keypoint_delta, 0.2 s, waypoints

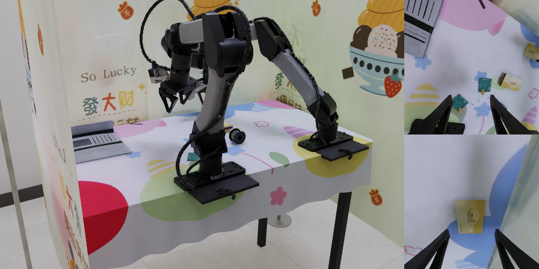R 30 482 1504, -2 100 0, -49 -1 87, 75. L -81 386 1215, -14 94 30, 61 -16 78, 64. Camera 523, 0 37 93, 100 0 0

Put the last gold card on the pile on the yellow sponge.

R501506497509499494504503501 L498496498496494511492498504
